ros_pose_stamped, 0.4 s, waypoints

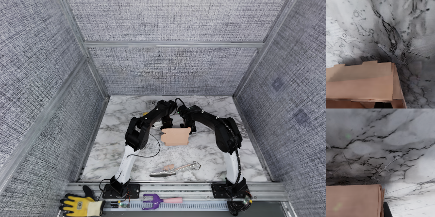R 338 -91 28, -7 2 -100, 2 -100 -2, 4. L 346 33 50, -18 -17 -97, 96 -25 -13, 0. Camera -124 72 881, 64 0 -77, 0 -100 0
right_pose: {position: {x: 0.3383, y: -0.0913, z: 0.0285}, orientation: {x: -0.999, y: -0.012, z: 0.033, w: 0.009}}
right_gripper: {position: 0.0041}
left_pose: {position: {x: 0.3465, y: 0.0325, z: 0.0502}, orientation: {x: 0.780, y: 0.613, z: -0.124, w: 0.014}}
left_gripper: {position: 0.0000}

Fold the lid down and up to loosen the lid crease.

right_pose: {position: {x: 0.3386, y: -0.0910, z: 0.0285}, orientation: {x: -0.999, y: -0.005, z: 0.034, w: 0.012}}
right_gripper: {position: 0.0000}
left_pose: {position: {x: 0.3436, y: 0.0252, z: 0.0305}, orientation: {x: 0.777, y: 0.614, z: -0.137, w: 0.015}}
